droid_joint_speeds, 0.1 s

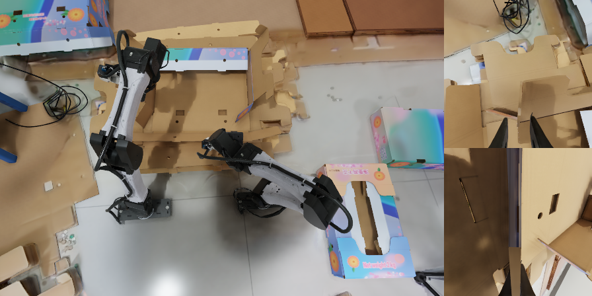R joints 47 57 34 -38 36 -48, 230 -131 130, 71 -10 -70, 70 -4 71, 3. L joints -18 107 119 -95 -38 -96, 363 225 284, 27 57 -77, 96 -22 18, 22. Camera -151 -29 1017, 36 -6 -93, -8 -100 3

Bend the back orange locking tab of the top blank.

[0.00, 0.00, 0.01, 0.00, 0.01, 0.00, 1.00, 0.02, -0.09, -0.15, 0.47, -0.04, 0.18, 0.75]
